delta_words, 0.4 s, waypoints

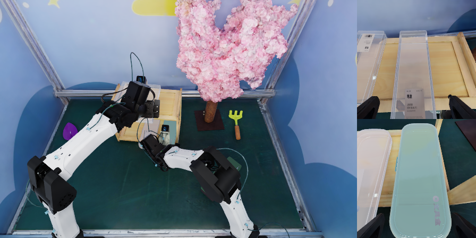R -53 849 523, 9 66 75, 99 1 -13, 91. L -129 613 568, 9 62 78, 99 0 -11, 92. Camera 890, 1 78 63, 100 -1 0

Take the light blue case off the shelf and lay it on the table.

R left 1 down 1 away 1 tipaway 0 open 1 L right 0 tipaway 0 open 1
